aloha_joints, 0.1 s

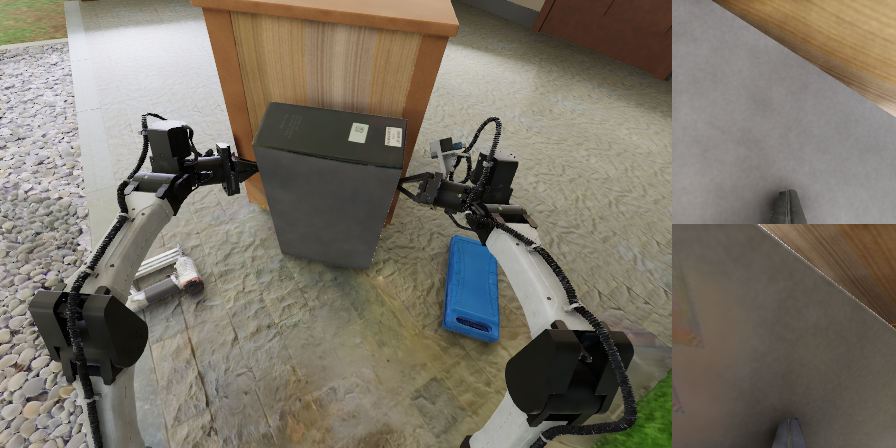R joints -2 107 101 -15 -61 30, 499 -185 357, 49 85 -18, 51 -45 -74, 0. L joints -5 126 127 -20 59 -96, 557 117 351, 41 -90 -17, 42 2 91, 0. Camera 27 -6 789, 63 -7 -77, -3 -100 6
[-0.088, 2.199, 2.214, -0.352, 1.028, -1.679, 0.00, -0.043, 1.872, 1.759, -0.255, -1.060, 0.523, 0.00]

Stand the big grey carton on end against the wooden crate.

[-0.157, 2.256, 2.255, -0.241, 1.008, -1.793, 0.00, 0.006, 1.949, 1.872, -0.244, -1.022, 0.624, 0.00]
